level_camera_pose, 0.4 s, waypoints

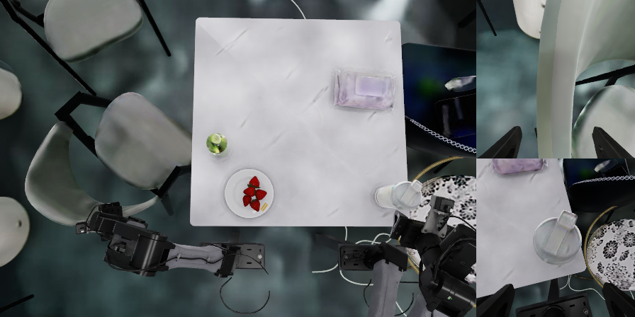R 447 911 -32, 14 82 56, 97 -1 -23, 91. L -477 1210 -42, -69 72 13, -4 -21 98, 74. Camera 1136, -1 99 14, 100 1 0
R612728242514582556597499477091 L381803240431572513496479598074

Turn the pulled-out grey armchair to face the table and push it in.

R612727241514582556597500477092 L378799244427567515498477597074
